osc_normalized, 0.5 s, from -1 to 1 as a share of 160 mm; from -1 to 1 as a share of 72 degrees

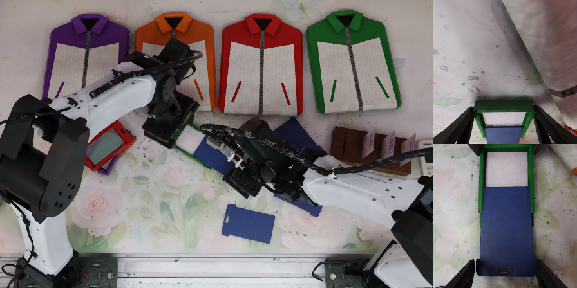R 225 -32 25, 27 43 -86, 84 -54 -1, 67. L 301 90 19, -10 -18 -98, 86 -51 0, 66. Camera 1 -2 872, 30 1 -95, 0 -100 -1

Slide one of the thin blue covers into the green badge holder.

[0.113, 0.173, -0.007, 0.005, -0.005, 0.012, -0.38, -0.007, -0.008, -0.001, 0.000, 0.000, 0.000, -0.22]
